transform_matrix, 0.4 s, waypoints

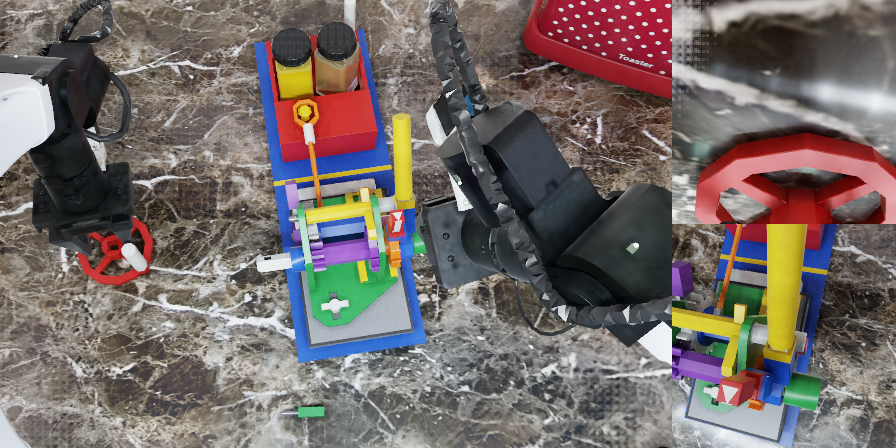R 248 -96 216, 44 29 -85, 34 -93 -14, 39. L 299 265 27, -25 -5 -97, 20 -98 -1, 43. Camera 1 -2 853, 36 1 -93, 0 -100 -1
right matrix: 0.827 0.344 0.445 0.248 0.228 -0.928 0.293 -0.096 0.514 -0.141 -0.846 0.216; gripper: 0.039
left matrix: 0.945 0.205 -0.253 0.299 0.200 -0.979 -0.046 0.265 -0.257 -0.007 -0.966 0.027; gripper: 0.043

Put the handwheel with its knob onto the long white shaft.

right matrix: 0.827 0.345 0.444 0.247 0.230 -0.928 0.293 -0.096 0.513 -0.140 -0.847 0.216; gripper: 0.040
left matrix: 0.947 0.196 -0.253 0.300 0.189 -0.981 -0.052 0.260 -0.259 0.001 -0.966 0.020; gripper: 0.044
